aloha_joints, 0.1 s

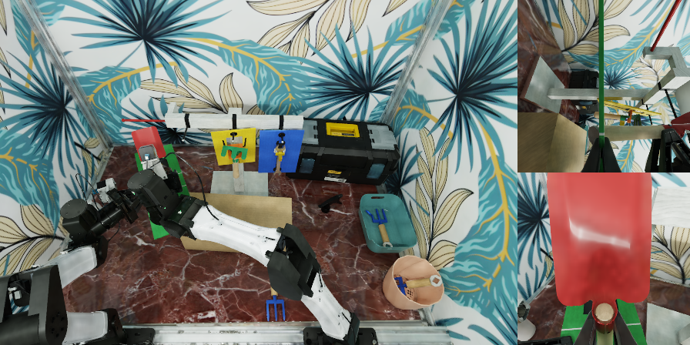R joints 64 126 118 -9 43 11, 375 200 304, 91 34 -23, 34 -94 0, 17. L joints 14 77 25 51 53 -89, 360 252 221, 78 -63 -3, 3 -2 100, 4. Camera -108 -64 896, 62 -2 -78, 0 -100 2
[0.246, 1.346, 0.439, 0.883, 0.923, -1.549, 0.04, 1.123, 2.197, 2.053, -0.150, 0.750, 0.193, 0.18]

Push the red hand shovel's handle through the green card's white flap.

[0.246, 1.346, 0.439, 0.883, 0.923, -1.549, 0.00, 1.125, 2.192, 1.966, -0.047, 0.751, 0.176, 0.00]
